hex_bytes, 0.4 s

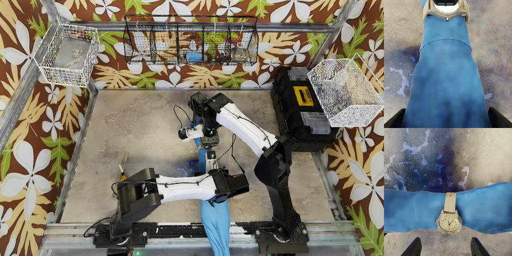R 67 792 441, -6 100 -1, -12 1 99, 50. L 79 847 328, -9 74 66, 99 2 11, 84. Camera 943, 1 84 54, 100 -1 0

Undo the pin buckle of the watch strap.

7FA80288D8008097FD76E8008008008008008008A0
